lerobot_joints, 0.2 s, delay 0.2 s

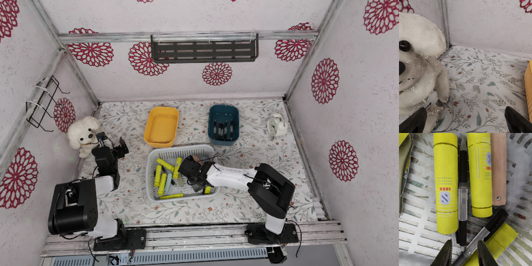R joints 58 104 65 -37 14 27, 232 -26 38, 32 2 -95, 45 -88 13, 30. L joints 7 87 26 45 -9 -4, 395 383 130, 91 27 -30, 29 -96 1, 92. Camera -113 1 951, 55 -3 -83, -4 -100 1
{"right_j1.pos": 57.9, "right_j2.pos": 104.3, "right_j3.pos": 64.7, "right_j4.pos": -37.2, "right_j5.pos": 14.2, "right_j6.pos": 27.3, "right_grip.pos": 33, "left_j1.pos": 7.1, "left_j2.pos": 87.3, "left_j3.pos": 25.9, "left_j4.pos": 45.4, "left_j5.pos": -9.1, "left_j6.pos": -3.7, "left_grip.pos": 100}

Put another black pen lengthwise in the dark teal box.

{"right_j1.pos": 58.0, "right_j2.pos": 104.6, "right_j3.pos": 65.2, "right_j4.pos": -37.3, "right_j5.pos": 14.0, "right_j6.pos": 27.3, "right_grip.pos": 34, "left_j1.pos": 7.1, "left_j2.pos": 87.3, "left_j3.pos": 25.9, "left_j4.pos": 45.4, "left_j5.pos": -9.1, "left_j6.pos": -3.7, "left_grip.pos": 100}
